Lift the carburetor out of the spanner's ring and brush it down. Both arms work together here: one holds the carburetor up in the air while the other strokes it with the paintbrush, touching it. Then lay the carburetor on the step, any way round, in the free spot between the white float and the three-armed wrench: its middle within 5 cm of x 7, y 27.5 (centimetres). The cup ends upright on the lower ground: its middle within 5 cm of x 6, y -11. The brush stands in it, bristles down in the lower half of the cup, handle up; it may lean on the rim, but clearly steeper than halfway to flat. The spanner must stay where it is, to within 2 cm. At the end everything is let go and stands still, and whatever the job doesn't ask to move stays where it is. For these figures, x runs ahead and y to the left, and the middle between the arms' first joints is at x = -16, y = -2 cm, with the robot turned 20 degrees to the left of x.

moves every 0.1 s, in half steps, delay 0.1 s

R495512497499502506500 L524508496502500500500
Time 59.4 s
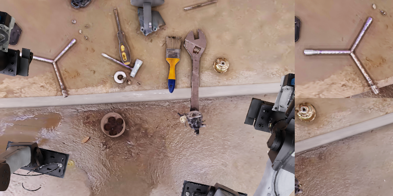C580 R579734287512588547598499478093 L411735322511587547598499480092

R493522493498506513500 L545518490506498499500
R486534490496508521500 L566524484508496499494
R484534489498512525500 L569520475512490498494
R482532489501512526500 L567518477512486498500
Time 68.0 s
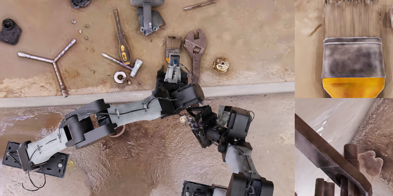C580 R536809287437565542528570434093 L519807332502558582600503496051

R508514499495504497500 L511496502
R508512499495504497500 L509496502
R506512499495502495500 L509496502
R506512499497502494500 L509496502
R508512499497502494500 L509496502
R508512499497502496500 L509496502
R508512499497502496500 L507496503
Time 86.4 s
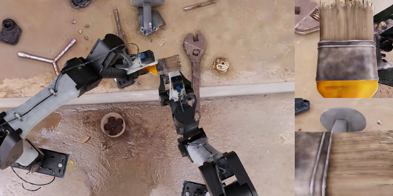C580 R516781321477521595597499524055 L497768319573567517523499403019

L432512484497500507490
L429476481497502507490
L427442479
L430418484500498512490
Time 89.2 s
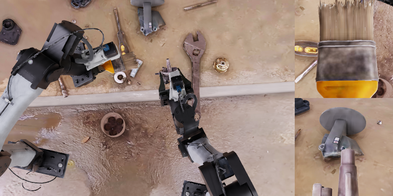C580 R516783321477525594597499524054 L464747315552583517533499406019

R472492505489498506490 L419492480
R455472508490496512490 L419496480501498494490
R445466510485496517490 L419500482501496494490
R443466509483496517490 L420506484501494494490
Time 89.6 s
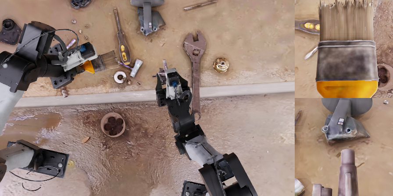C580 R511786322476538589597503525054 L449747314552583521538499408019

R441464509483496519490 L422510484503492493490
R439464509481496520490 L422512486502490491490
R438466507479496520490 L426512483502490491490
R434464508480496522490 L426514485502490491490
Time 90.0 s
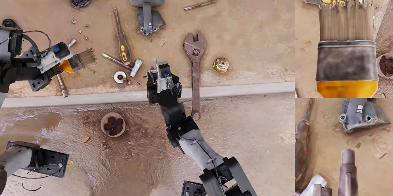C580 R504785323474550583597511523054 L434748314550582527548500412019

R430468507478494522490 L428516487502490491490
R430476507476492523490 L433516488502490491490
R422488506469492522490 L435516488502490491490
R415500503461490521490 L433516488504488491490
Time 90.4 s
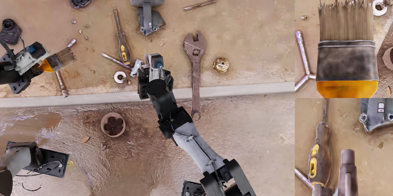C580 R497781324470557576595521522054 L421750314548582531556499417019

R431498501471492520490 L457512490505494493490
R427492501471492522490 L468510492505496493490
R421496500465490521490 L470508491504496491490
R405498503457488522490 L472510491502494491490
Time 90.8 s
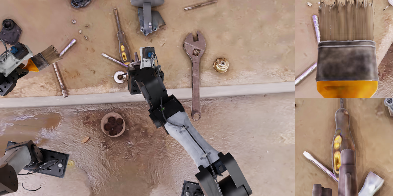C580 R488782325466568564594530518054 L412751314546581537561501421019

R398498500456488524490 L482510491501498492490
R394498497454490527490 L497510492501500492490
R391498496452492527490 L503510495499502492490
R391508494455498522490 L509510494498502490490
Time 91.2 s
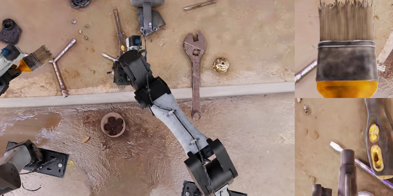C580 R475782327458579545590542511054 L408752313545580539562502422019

R389516492459504518490 L509508494498500490490
R404520489466506514490 L507508495498500490490
R410532488475516507490 L507508495496500491490
R419540489480526500490 L507508495496500491490
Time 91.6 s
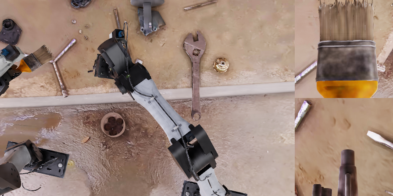C580 R461785327455583533588548499054 L408752313546580539562502422019

R435536492485524497490 L508508497496500491490
R446540492489528494490 L508506497499498492490
R457542500492532489490 L508506497499498492490
R470530503497526492490 L509506494499498492490
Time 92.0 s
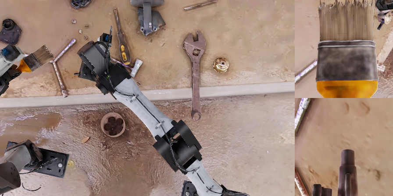C580 R451790326462587532588544485054 L408752313546580538562502421019

R474536501497522492490 L509506492496498491490
R479538498497518492490 L509506492496498491490
R482532501499514492490 L509506494499498492490
R489536496499508494490 L508506497499498492490
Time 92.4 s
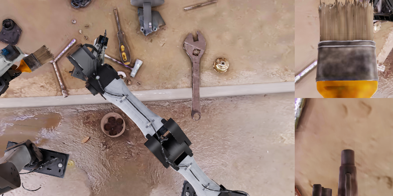C580 R447795327468588535588541475054 L408752313546580538562502421019

R493534493499504494490 L509506492496498491490
R495534495 L509506494496498491490
R498540490497502494490 L509506494499498492490
R498546488497500494490 L507506495499498492490
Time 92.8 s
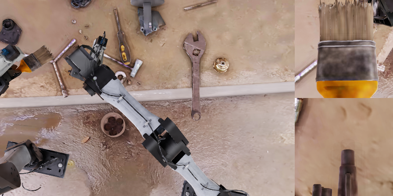C580 R446796328468587537587543474054 L408752313546580538562502421019

R499552486495500493490 L509506494496498491490
R501554484494500491490 L509506494496498491490
R501550484495500493490 L509506494499498492490
R501546484495498493490 L509506494499498492490
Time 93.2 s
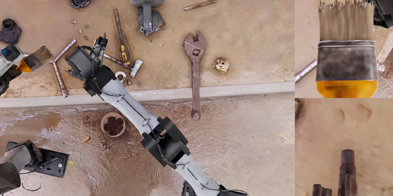C580 R446799328468587537586543473054 L408752313546580538562502421019

R503540483494498491490 L509506492496498491490
R499534484495498493490 L509506494497498492490
R499532484497498492490 L509504494499498492490
R499532484495498493490 L507504495499498492490
R499532484495498493490 L509506494499498492490
R499532484495498493490 L509506494497498492490
R499530486495498493490 L509506494497498492490
R499530486497498492490 L509504494499498492490
R499528486497498492490 L507504495499498492490
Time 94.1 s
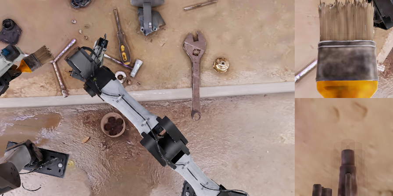C580 R447800328469587537587542473054 L408752313546580538562502421019

R499528486497498494490 L507504495499498492490
R499528486497498494490 L509504494499498492490
R499528484495498493490 L509504494499498492490
R501526484495498493490 L509504494499498492490
R499526484495498493490 L509504494497498492490
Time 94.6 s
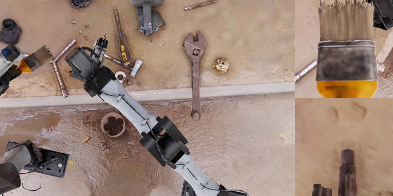C580 R447800328469588537587542473054 L408752313546580538562502421019

R497524486497498494490 L509504494499498492490
R497524486497498494490 L507504495499498492490
R497524486497498494490 L507504495499498492490
R497524486497498494490 L507502495499498494490
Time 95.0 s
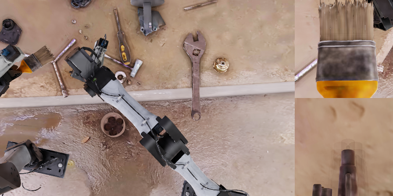C580 R447800328469588537587542473054 L409753313547580538562501421019

R497524486497498494490 L505502495499498494490
R497524486497498494490 L505502495499498494490
R497524486497498494490 L505502495499498494490
R500524488497498494490 L505502495499498494490
R502522491497498494490 L505502495499498494490
R505516495 L505502495
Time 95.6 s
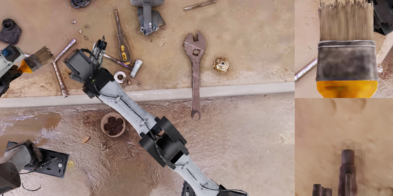C580 R446802326470588536588541474054 L409753313548579537562499421019

R506510497 L504500497
R506508497
R506508497
R506508497
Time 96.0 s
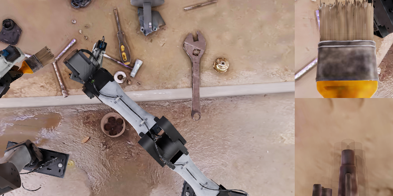C580 R446802326470588536588540474054 L409753313549579537562499421019

R504508497
R504506497
R504504499
R504504499
R504504499
R502504498
R504504497
R504504499
R504504497
R502504500
R502504500
R502504500498500498531
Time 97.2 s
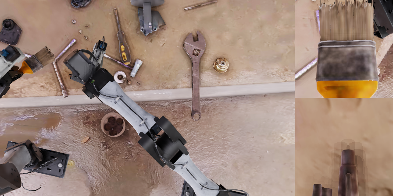C580 R446803326471589536588540473057 L409753313549579538562499422019

R502502498498500500531
R502502500500500500524
hold
hold
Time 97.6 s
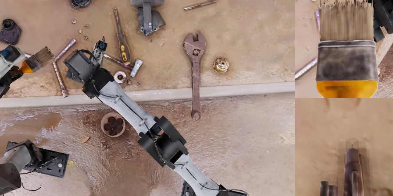C580 R446803326470589536588540473083 L409753313549579538562499422019

R504502497
R504502497
hold
hold
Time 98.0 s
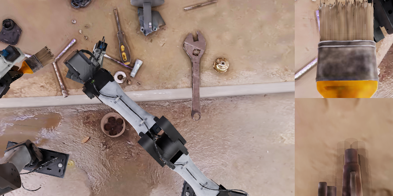C580 R446803326471589536588540473083 L409753313549579538562499422019

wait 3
R500496500
R500496502
R500496502
R500496500
R500496500
R500496500
R498496502
R498496502
R498496502
R505470493
R512446486
R518418478
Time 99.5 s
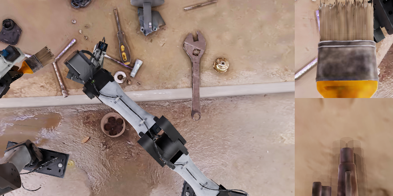C580 R448804325473590534589537473083 L409753313549579538562499422019

R516390479503500506500
R514378475505496505500
R515386471505492505500
R510426464504478499496
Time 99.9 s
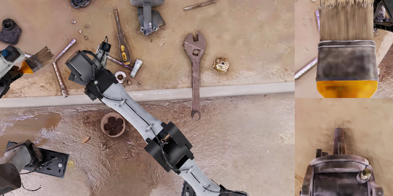C580 R452791320474591533589536473083 L409753313549579538562499422019

R506460456503464495500
R509496448500454488493
R508514442497446484495
R504512442497444486494
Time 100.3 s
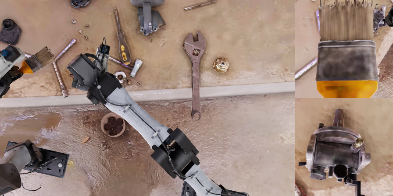C580 R455791313475593527595529491075 L409753313549579538562499422019

R504506442500442488500
R502498445500440488495
R502498447500440490500
R503500449498440490494
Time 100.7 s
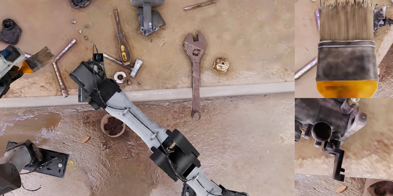C580 R457795306477595520597521513069 L409753313549579538562499422019

R504502446498440488500
R502502447498440488494
R500502447498440490500
R502504447498442490495
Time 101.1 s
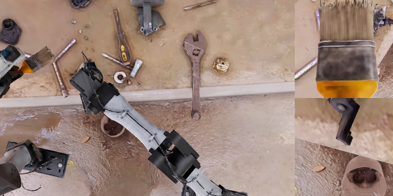C580 R459799298483598511590511542061 L409753313549579538562499422019

R505504448498442488500
R505502448498442488494
R503504449498442490500
R505508448496442489494
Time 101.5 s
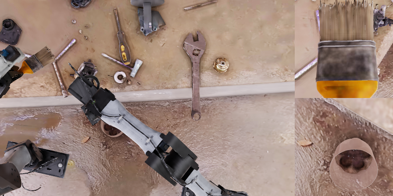C580 R461803291489599505576505564053 L409753313549579538562499422019

R509510450495442487500
R507512450496444489494
R509520450495444487500
R513534449497446486494
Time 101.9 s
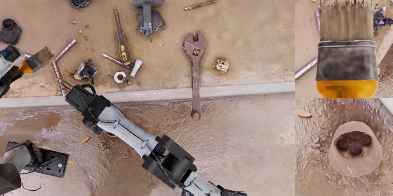C580 R462806283496600500557502582046 L409753313549579538562499422019

R512546453497448486495
R510562466498460488500
R503566481499472494500
R506572489497482494500
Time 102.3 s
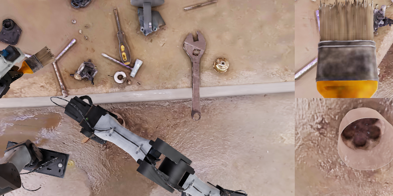C580 R463812278499600501541500591042 L409753313549579538562499422019

R512558490495490493500
R510552490495494493500
R503546493495496497500
R503550493495496495500
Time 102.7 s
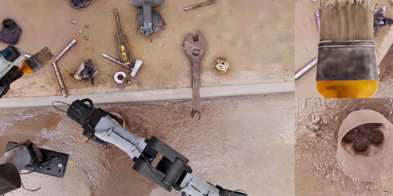C580 R463819278500600501538500592042 L409753313549579538562499422019

R508550490495496493500
R506544491495496495500
R504534491495496497500
R504532491495498497500
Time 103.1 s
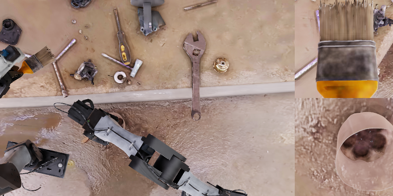C580 R464823278501600500538499593042 L409753313549579538562499422019

R504534491495498497500
R506538491495498495500
R506538489495498495500
R506532489495498495500
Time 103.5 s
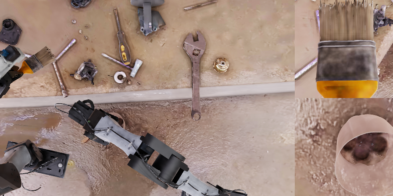C580 R464826278501600500538499593042 L409753313549579538562499422019

R506524491495498497500
R504520491495498497500
R504520491495498497500
R502518491495498497500
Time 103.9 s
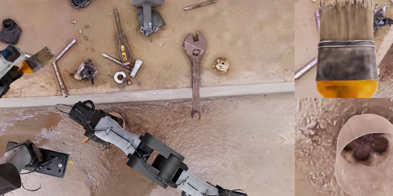C580 R464826278501600500538499593042 L409753313549579538562499422019

R502518491495498497500
R502518491495498497500
R502518491495498497500
R502518491
R503514493
R499508496
hold
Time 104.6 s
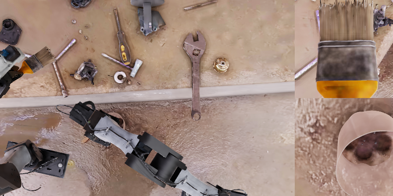C580 R465828277503600499537500593042 L409753313549579538562499422019

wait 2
R495526497
R491550496
R495544495
R501546492
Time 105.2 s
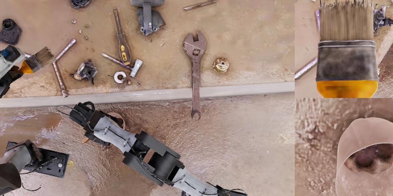C580 R464835277503600499536500593042 L409753313549579538562499422019

R497540496
R501536496
R505536493
R503532495
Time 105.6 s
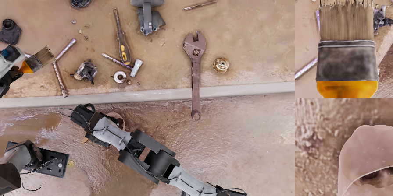C580 R463841277502600499536500593042 L409753313549579538562499422019

R503530495
R505526495
R505518495
R505518495
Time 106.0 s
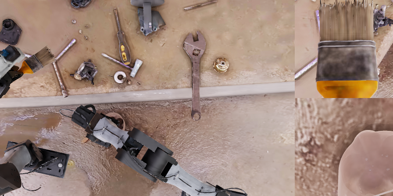C580 R463844277502600499536500593042 L409753313549579538562499422019

R503518495
R505522495
R505520495
R503514495
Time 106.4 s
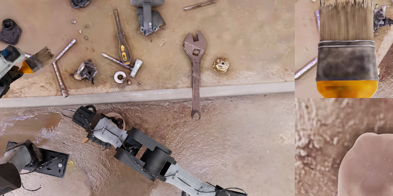C580 R463847277502600499536500593042 L409753313549579538562499422019

R503508495
R503504495
R501504496
R501504496
R503504495
R504504497
R504504497
R503504495
R504504497
R504504497
R504504497
R504504497
R504504497498502500491
R503504495498502500491
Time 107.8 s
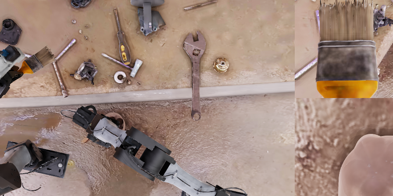C580 R463847276502600499536500593038 L409753313549579538562499422019

R504502497498500500482
R502502498498500500482
R502502498498500500483
R502502498498502500487
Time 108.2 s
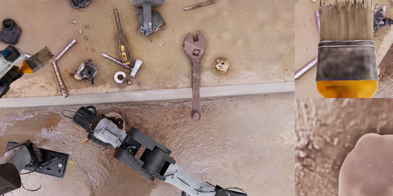C580 R463847276503600499536500593010 L409753313549579538562499422019

R502502498500502500490
R502500498500502500494
R502500500500502500495
R500500500500500500495
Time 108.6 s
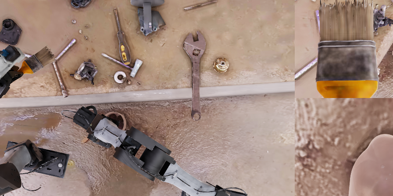C580 R464848276503600499536500593006 L409753313549579538562499422019

R500500500500502500495
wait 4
R502478500
R506456499
R508434499
R506414501
R506412509506512509495
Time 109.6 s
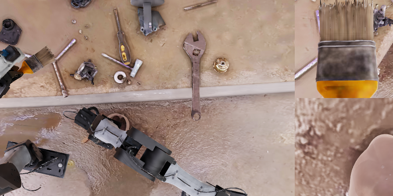C580 R467844274507600497537501593006 L409753313549579538562499422019

R514422512506524511495
R538446505505536507495
R550462505505546507495
R557468510505554507495
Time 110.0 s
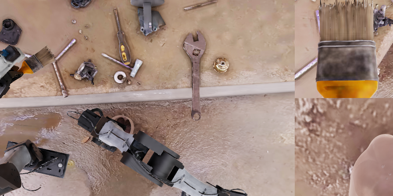C580 R475840271506600497550500587006 L409753313549579538562499422019

R557464512505558507495
R553464513505558507495
R551466511505558507495
R550468509506558509495
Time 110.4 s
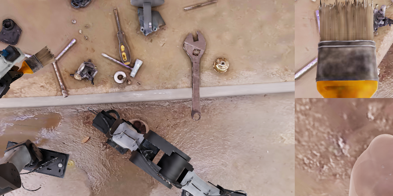C580 R484839270507600496569498573006 L409753313549579538562499422019

R552470509507558507495
R554470508505558507495
R554474508505558507495
R554474508505560507495
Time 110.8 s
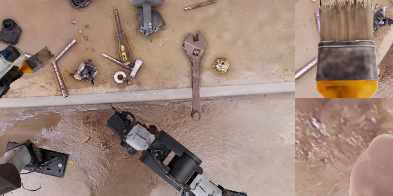C580 R497839268506600496587497548006 L409753313549579538562499422019

R554476508507560507495
R552476509507558507495
R554478508507556507495
R550478507505552507495
